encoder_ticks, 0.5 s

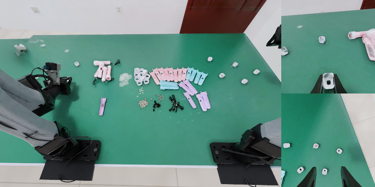R joints -28 101 90 -51 -5 -9, 393 -501 176, 46 -14 -88, -30 -95 -1, 43. L joints 37 97 14 53 39 22, 317 419 39, 91 -9 -39, -11 -99 -3, 19. Camera -68 43 522, 53 3 -85, 2 -100 -2
1726,3197,3071,1473,1986,1946,43,2470,3153,2204,2654,2488,2297,19

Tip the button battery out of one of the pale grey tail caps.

1726,3197,3071,1473,1986,1946,43,2447,3331,2200,2887,2492,2236,16
